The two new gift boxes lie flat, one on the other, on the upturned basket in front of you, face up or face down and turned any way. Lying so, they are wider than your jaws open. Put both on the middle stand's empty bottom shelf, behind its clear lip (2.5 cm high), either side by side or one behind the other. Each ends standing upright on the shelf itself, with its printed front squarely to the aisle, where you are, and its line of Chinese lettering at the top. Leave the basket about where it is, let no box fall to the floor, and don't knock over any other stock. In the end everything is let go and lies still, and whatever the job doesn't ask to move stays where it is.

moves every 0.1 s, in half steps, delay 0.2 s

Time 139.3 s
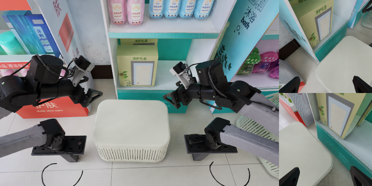C555 R536636353439562549564503576091 L459626347560558555568500426092

R499436490514498507500
R502448504512502507500
R503456512512506507500
R501458514512506507500
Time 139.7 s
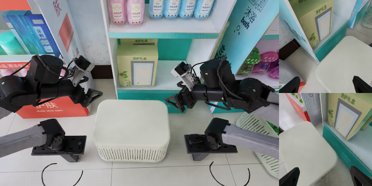C555 R535631347437562546560502580091 L459626347560558555568500426092

R499456514514506509500
R499454514514506509500
R497460512512504509500
R497470510510502507500
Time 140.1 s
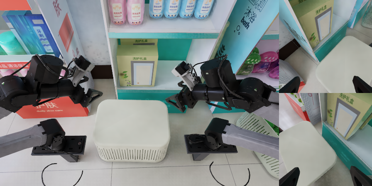C555 R536630348437562548561501579091 L459626347560558555568500426092

R498484508506502504500
R496490506
R496490504
R496492502
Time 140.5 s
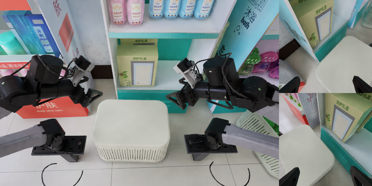C555 R536627349437559550562499578091 L459626347560558555568500426092

R496494500
hold
hold
hold
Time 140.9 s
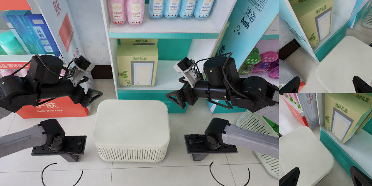C555 R535626349437558551562499578091 L459626347560558555568500426092

hold
hold
hold
hold
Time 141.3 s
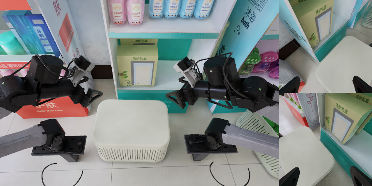C555 R535626349436558551562499578091 L459626347560558555568500426092

hold
hold
hold
hold
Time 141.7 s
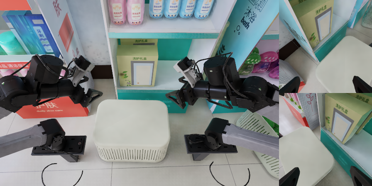C555 R535626349436558551562499578091 L459626347560558555568500426092

hold
hold
hold
hold
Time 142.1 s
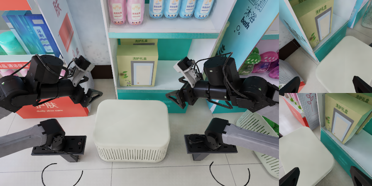C555 R535626349436558551562499578091 L459626347560558555568500426092

done
